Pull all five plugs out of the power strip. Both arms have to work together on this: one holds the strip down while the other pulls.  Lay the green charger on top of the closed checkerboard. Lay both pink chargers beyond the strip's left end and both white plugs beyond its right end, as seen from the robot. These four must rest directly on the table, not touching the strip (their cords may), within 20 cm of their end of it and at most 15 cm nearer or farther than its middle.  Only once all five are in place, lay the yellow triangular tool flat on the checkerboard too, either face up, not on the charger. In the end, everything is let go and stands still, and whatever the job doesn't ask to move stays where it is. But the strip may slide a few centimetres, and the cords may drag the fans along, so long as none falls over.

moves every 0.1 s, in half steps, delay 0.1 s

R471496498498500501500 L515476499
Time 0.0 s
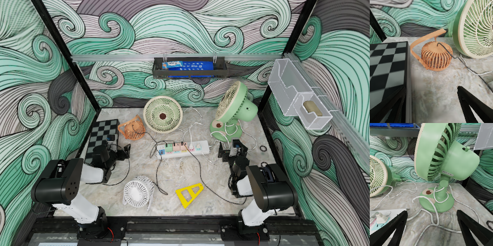C549 R548684374499507600600495502091 L403699384512538592599493489091

R442492494496498501500 L529454498
R407490491476494509484 L559416497499506503500
R396488490458492514484 L578388498500512504500
R407494492441494518478 L594392499489526511492
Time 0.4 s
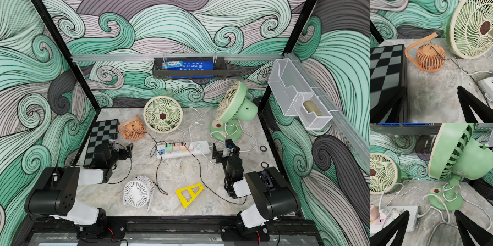C549 R533680373490511599599499510076 L412689383517537591599495484091

R421530489421494517486 L602418491479538519492
R437572481404492513479 L597464485468548527490
R441584473400488512486 L594494477463556533494
R442574464403484515478 L588510473462562534491
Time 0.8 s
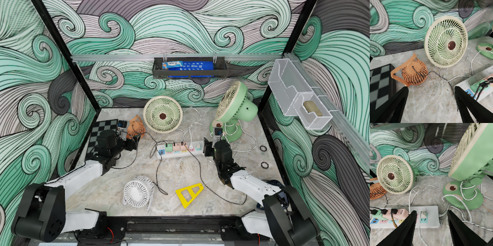C549 R520676375482539590598513514049 L427674384531544584593502464078

R435564463406480518485 L588514473464568535494
R431558458407476520479 L586520472466570534491
R430548456410476521486 L584520468467574532493
R431538453412476523480 L582516467469574531491
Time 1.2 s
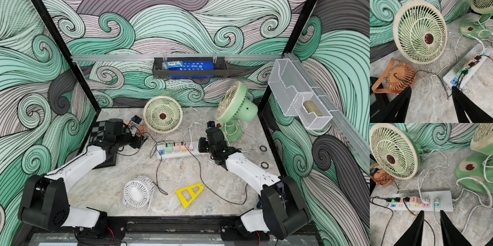C549 R510681374469569566595528515021 L440675383545562564577509437067

R431530453415476524487 L580514468471574530494
R444524455427480521485 L580512463470576528491
R455520455438484517493 L579512459470576528493
R473514457456490513500 L576512458468574529490
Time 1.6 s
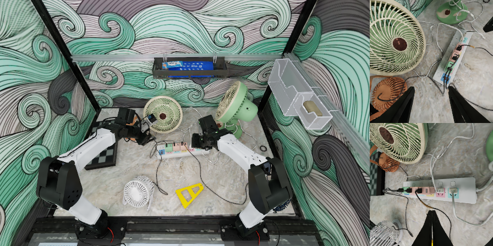C549 R501684372456582536590542512000 L452675383552576538549510414056

R485506467471494507500 L573512455468572529494
R493500477482496505500 L557512453471562524494
R495496487491498504500 L541514450471550520500
R495496493494498502500 L518512452477534513500
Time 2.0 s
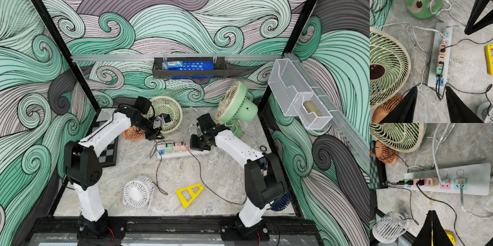C549 R499685368454585527589545509000 L463676382549586515520505402047

R497496497 L507506463483520506500
R497496499 L501502470487512501500
L505498479491508499500
L507496485492506497500
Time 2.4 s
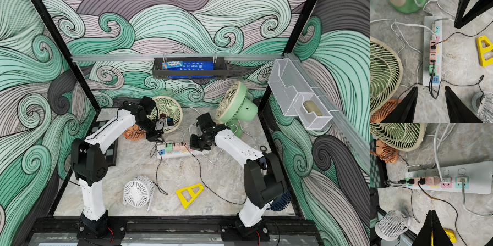C549 R499684368453585525588546509000 L463678379546588507514501401047

L508494488494506496500
L509496490494504496500
L506500493
L505502496
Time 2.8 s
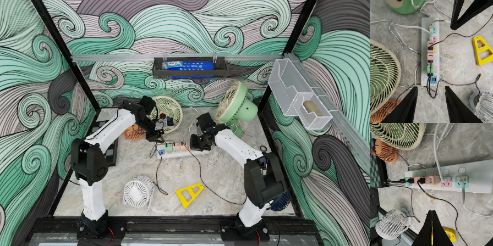C549 R499684368453585525588546509000 L464677377548588504512499401047

hold
hold
hold
hold
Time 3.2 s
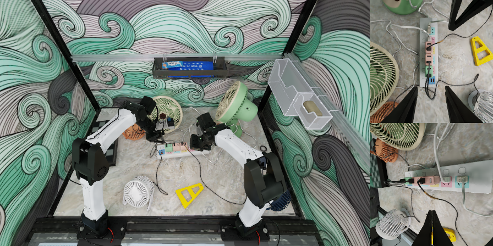C549 R499684368453585525588546509000 L465677377548588503511497401047

hold
R503522514 L522514507
R507544525 L542530510
R511572541500496500500 L568564517
R511590547 L584590524
R509580535501494502500 L566594526504494500500
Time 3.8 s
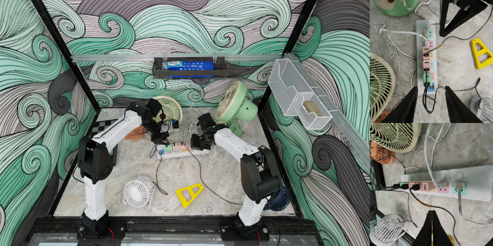C549 R501692374454585524588546508000 L474684377548588500507496400047

R501562519503494501500 L542592525504490500500
R496538506503494503500 L517572523505490502500
R494530500503494503500 L510554526507490502500
R494534496 L506554521503490503500
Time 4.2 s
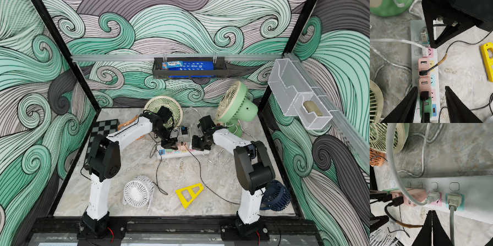C549 R501699377453585525588546510000 L481695378549587501507497400047

R496540491 L504554516503492503500
R498542490 L500540511503492503500
R499542487 L499528509503494503500
R503538484495500498500 L498520507503494503500
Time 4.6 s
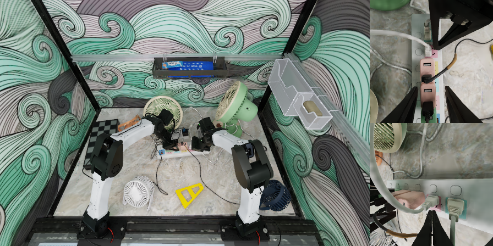C549 R501703378452584524588547511000 L481699379549587502509497400047

R505538479492500497500 L498518507501494504500
R506532481492500497500 L498518507501494504500
R506528481494500496500 L500518504
R506526481494500496500 L500516504
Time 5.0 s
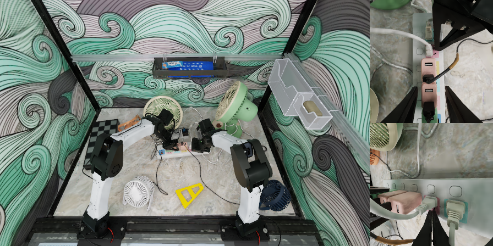C549 R501705377452585524588547510000 L481700380548588503510498401047

R506524481494500496500 L501514502
R506522483494500496500 L503508501
R504522483495500498500 L502506499
R505518485
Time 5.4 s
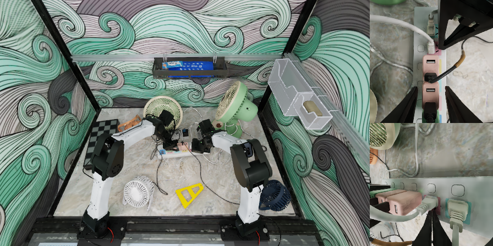C549 R501706377452585524588547510000 L481702380547588504512498401047

R505518485494500496500
R507518485494500496500
R507518485494502496500
R509518484494502496500
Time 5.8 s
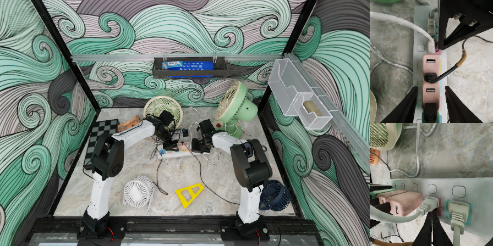C549 R501706377451584524587547511000 L481702380547588504512498401047

R507518485493500494500
R507518485492500495500
R507518485492500495500
R508516486492500495500
R508516486492500495500
R518532469485502489500 L502498499499502498460
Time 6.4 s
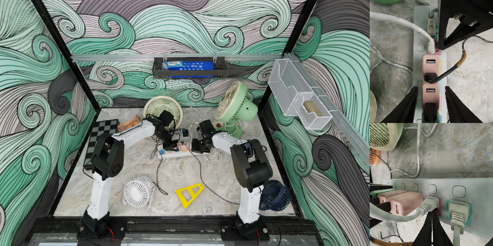C549 R501706377451584525587548511000 L481702380547588504512498401047

R530548450477502483500 L502498499499502498460
R550578417461502472500 L500498500499502498473
R572608385445504461500 L499498498499502498475
R591636352430504450500 L508476503503502492475
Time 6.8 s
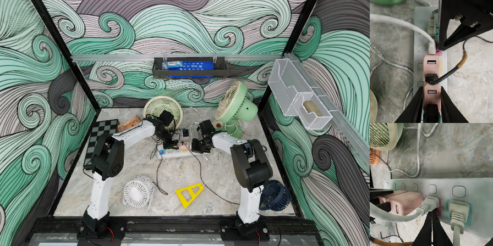C549 R501706377451584525587548511000 L481702380547588505512499401026

R609660324416506438500 L514456510508504486475
R618672310409506434500 L526426518516504479490
R628678295405506429500 L538398526523506470490
R626674296405506429500 L544372530526508467490
R626674298405506431500 L548346535531508463490
R614658316414506436500 L532344528519506476490
R604640334423506444500 L517344521508504488490
R583612368438504455500 L508354516503502492490
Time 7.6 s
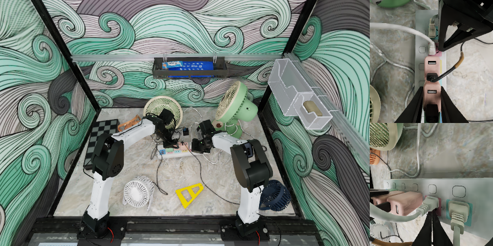C549 R501706377451584525587547511000 L482692383548588506512500401026

R561582402453504466500 L495414498494500502490
R541554433468502478500 L481480479486500509490
R521534464482502487500 L472512476484498515490
R513522478488502492500 L475506484489498511490
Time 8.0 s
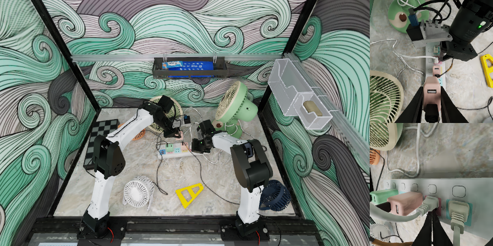C549 R501706377451584525587547511000 L484682383550586505511499401025

R505514490492500497500 L480492493496498506490
R505514490492500497500 L485486499
R507514489492500497500 L486482503
R507514489492500497500 L489482504
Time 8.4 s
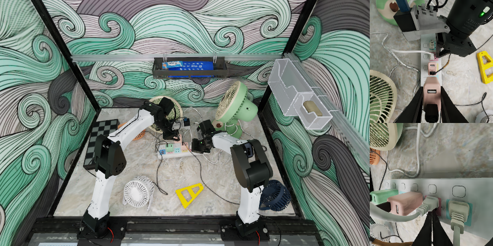C549 R501706377451584525587547511000 L483683382548588502511496401025

R507514489492500497500 L491486505
R506514487492500497500 L494492502
R507514489492500497500 L495494504
R507514489492500497500 L495494504
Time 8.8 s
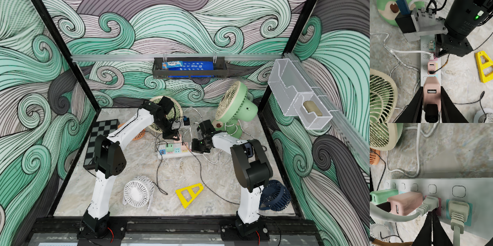C549 R501706377451584525587547511000 L483682381548588502511496401025

R507514489492500497500 L495494504
R506514487492500497500 L497494503
R506514487492500497500 L497494503
R506514487492500497500 L497494503
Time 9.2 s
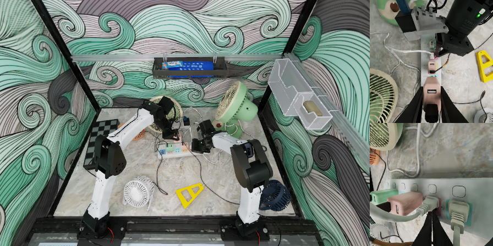C549 R501706377451584525587547511000 L482682382547588502511497401025

R506514487492500497500 L499494503
R507514489492500497500 L499494503
R506514487492500497500 L499494503
R506514487492500497500 L499494503
R507514489492500497500 L498494501
R506514487492500497500 L500494500
R506514487492500497500 L500494500
R506514487492500497500 L502494499
R507514489492500497500 L477484502
R506514487492500497500 L454474503
R506514487492500497500 L412464506500500504490
R506514487492500497500 L380462501497500510490
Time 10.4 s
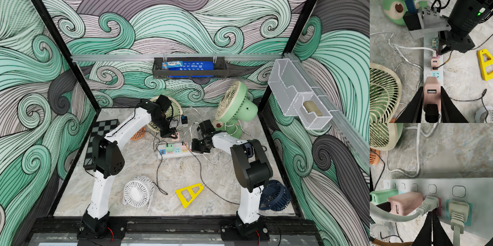C549 R501706377451584525587547511000 L476678384548588506512500401025

R507514489492500497500 L361482495491500527490
R507514489492500497500 L353500490486500542490
R507514489492500497500 L363524488485498555490
R506514487492500497500 L371552483480496565490
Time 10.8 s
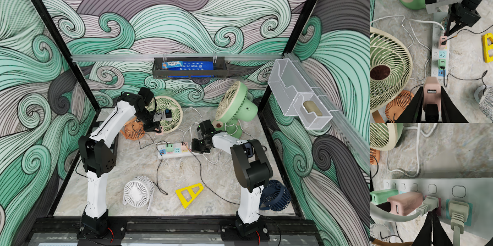C549 R501706377451584525587547511000 L454670387536593510516504401026

R506514487492500497500 L379582480476492573490
R506514487492500497500 L383594485478490577490
R507514489492500497500 L381594492480486578490
R507514489492500497500 L379592492483484579490
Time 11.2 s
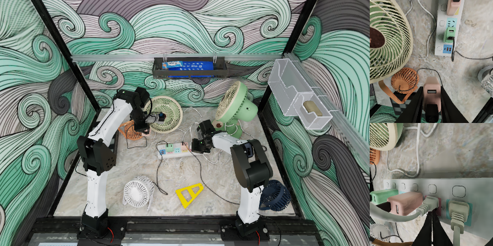C549 R501706377451584525587547511000 L439676387506599509518508402026

R506514487492500497500 L378610495479482581490
R506514487492500497500 L378626493473480581490
R506514487492500497500 L404644494467484566490
R506514487492500497500 L426656492463488550490
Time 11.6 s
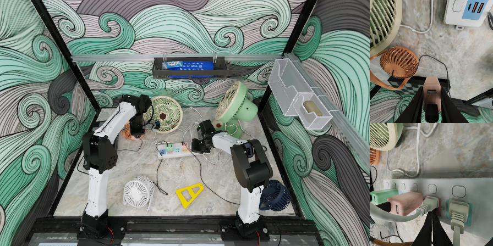C549 R501706377451584525587547511000 L424689388473596501522508403026

R506514487492500497500 L453634488472492532490
R507514489492500497500 L471606485480496520490
R507514489492500497500 L482578486488496513490
R506514487492500497500 L488566490491496510490
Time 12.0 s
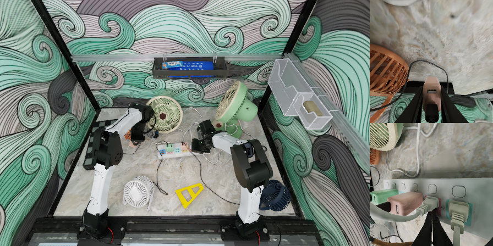C549 R501706377451584525587547511000 L419704387464593493524501403026

R507514489492500497500 L487556488491496510490
R506514487492500497500 L485548484489496511490
R507514489492500497500 L487542482487496511527
R506514487492500497500 L486538480487496511527
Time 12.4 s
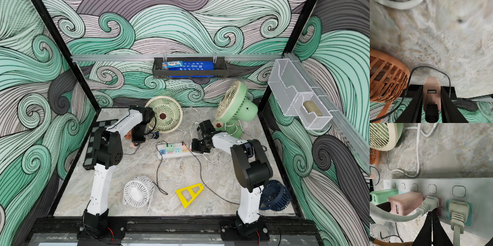C549 R501706377451584525587547511000 L420706389464593495524503403027

R507514489492500497500 L485538478487496511524
R507514489492500497500 L485538478485496510500
R506514487492500497500 L488536479486498509500
R506514487492500497500 L492526484488498507500
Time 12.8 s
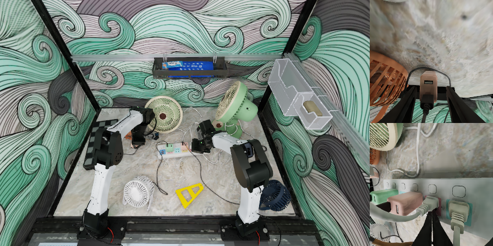C549 R501706377451584525587547511000 L418709388461592492524501403051

R507514489492500497500 L495510487493498503500
R507514489492500497500 L499500492
R507514489492500497500 L500498494
R507514489492500497500 L500498496
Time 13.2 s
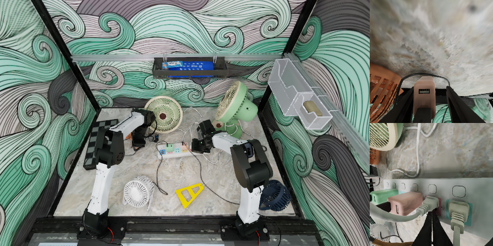C549 R501706377451584525587547511000 L418711386459591489525499403051

R506514487492500497500
R506514487492500497500
R506514487492500497500
R507514489492500497500
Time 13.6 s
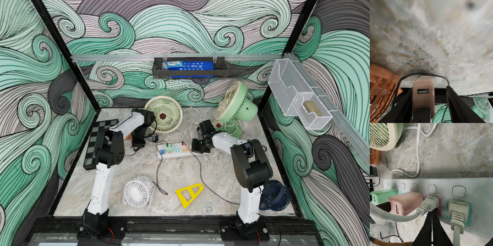C549 R501706377451584525587547511000 L418711386459591488525499403051

R506514487492500497500
R507514489492500497500
R506514487492500497500
R506514487492500497500
R507514489492500497500
R507514489492500497500
R506514487492500497500 L500470500
R506514487492500497500 L500442500
R507514489492500497500 L501392504513502499500
R506514487492500497500 L502354506526502496500
R506514487492500497500 L523332498536504482500
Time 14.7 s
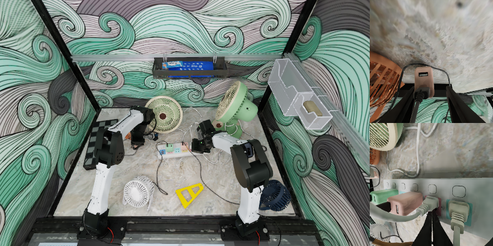C549 R501706377451584525587547511000 L418703386460591489526499403051

R507514489492500497500 L546314497544508468500
R507514489492500497500 L584346496537512450500
R507514489492500497500 L614390491523518436500
R506514487492500497500 L635440483503522430500
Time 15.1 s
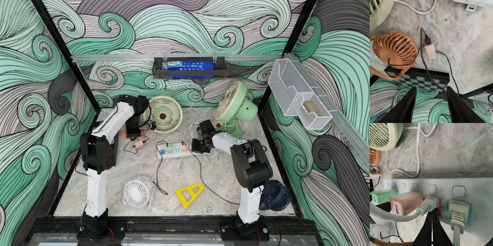C549 R501706377451584525587547511000 L424679385478597507526512404051

R507514489492500497500 L645466481494524427500
R507514489492500497500 L649470480494522427500
R506514487492500497500 L651474481494522427500
R506514487492500497500 L658492483501520425500
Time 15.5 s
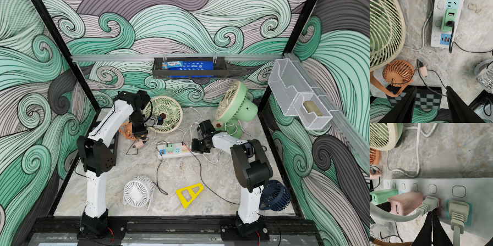C549 R501706377451584525587547511000 L443676381510599501520499402051

R506514487492500497500 L665506489510520419500
R507514489492500497500 L644546497515514432500
R507514489492500497500 L629562517526508443500
R506514487492500497500 L602558536529504459500
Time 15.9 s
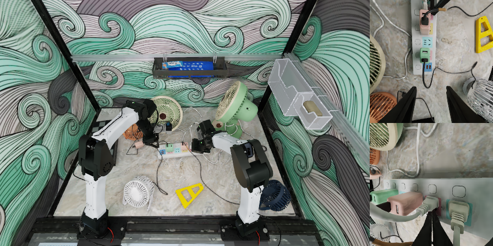C549 R501706377451584525587547511000 L459689373535593492513487402051

R506514487492500497500 L582548546529502470500
R507514489492500497500 L566522550529502474500
R507514489492500497500 L554518541523500481500
R506514487492500497500 L548524531518502485500
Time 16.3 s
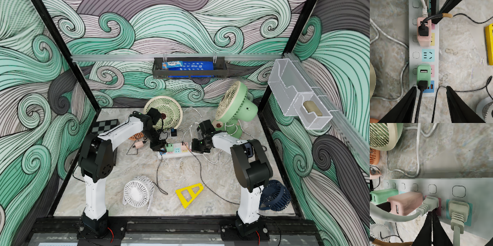C549 R501706377451584525587547511000 L465697376542591499513492401051

R506514487492500497500 L551536528514504486500
R504514488492500497500 L548536525513504489500
R504514488492500497500 L547534523511504489500
R504514488492500497500 L542532516509506490500
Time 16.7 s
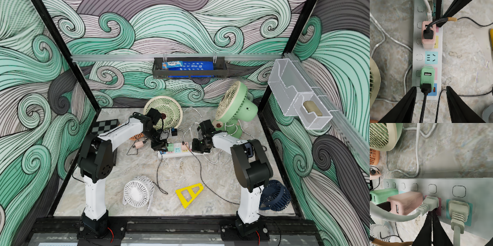C549 R501706377452584525587547511000 L467700377544590501513495401051

R504514488492500497500 L532506516509504490500
R504514488492500497500 L528490517511502489500
R504514488492500497500 L525490516509502490500
R503514486492500497500 L525490514509502490500
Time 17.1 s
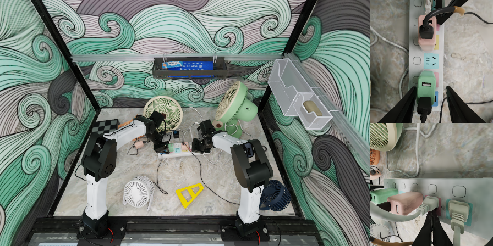C549 R501706377452584525587547511000 L469702378545589502513496401051

R504514488492500497500 L521492509506502493500
R504514488492500497500 L517494504504502494500
R504514488492500497500 L513496501
R503514486492500497500 L512496498
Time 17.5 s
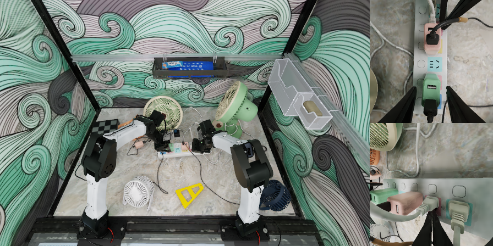C549 R501706377452584525587547511000 L470702380547588504513498401051

R503514486492500497500 L509498496
R504514488492500497500 L509498495
R504514488492500497500 L507498495
R504514488492500497500 L507498495
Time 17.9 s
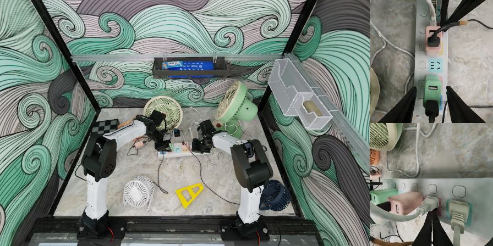C549 R501706377452584525587547511000 L471701380548588504512498401051

R504514488492500497500 L507500495
R504514488492500497500 L505500496
R504514488492500497500 L505500496
R503514486492500497500 L505500496
R504514488492500497500 L505500496
R504514488492500497500 L503500497
R504514488492500497500 L503500497
R504514488492500497500 L503500497
R503514486492500497500 L503500497
R504514488492500497500 L503500497
R504514488492500497500 L503500497
R504514488492500497500 L503500497
R504514488492500497500 L503500497
R515532466483500489500 L503500497500502500460
R529550446474502482500 L503500497500502500460
R549582411457502471500 L503500497500502500466
R570612375441502458500 L501500497500502500476
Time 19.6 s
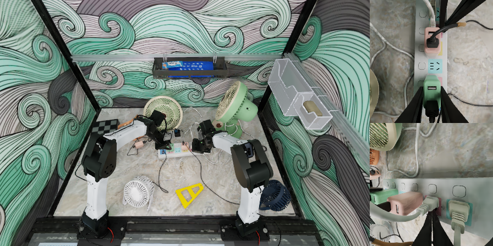C549 R502706377452584525588547511000 L471701380548588504512498401026

R592642341424504447500 L508480503504502494476
R611666312410504438500 L514460510509502490476
R619680296404504432500 L524434519516504481490
R627684283398504430500 L535406530524506474490
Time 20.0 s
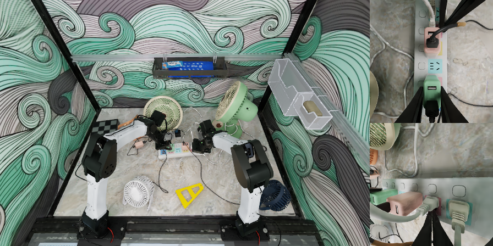C549 R502706377453585525588546510000 L471701379548588504512498401026

R627682283398504430500 L538384533527506470490
R627682283400504429500 L542360538528506468490
R615664302409504436500 L527358531520504480490
R602646324419504443500 L513356523509502490490
R579616359435502454500 L502378516503500497490
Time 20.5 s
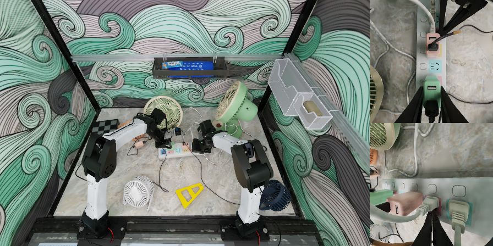C549 R502706377453585525588546510000 L476690382553585506509502400025

R556586395451502467500 L462440495488494513490
R536556431466502479500 L438496489483490522490
R514534465481500490500 L437520496484490521490
R505522479490500495500 L443522507490490519490
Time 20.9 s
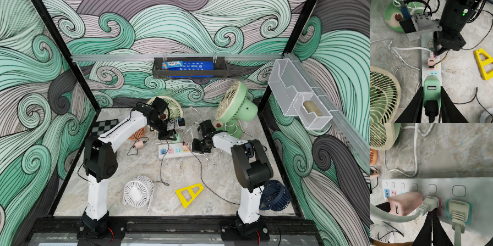C549 R502706377453585525588546510000 L479681379554584502506499400025

R497512493494500500500 L448512515497490514490
R497514493 L452506520501490513490
R496514491494500500500 L453504522502490512490
R496514491494500500500 L457502523502490512490
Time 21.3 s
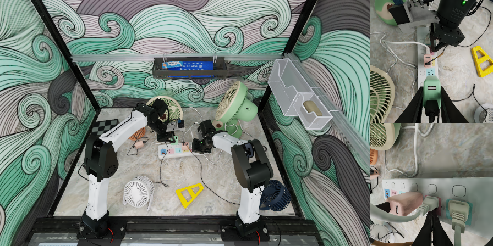C549 R502706377453585525588546510000 L476682379551586501508496400025

R496514491494500500500 L468500518504494509490
R496514491494500500500 L485500510502498506490
R496514491494500500500 L496504501
R496514491494500500500 L499504498
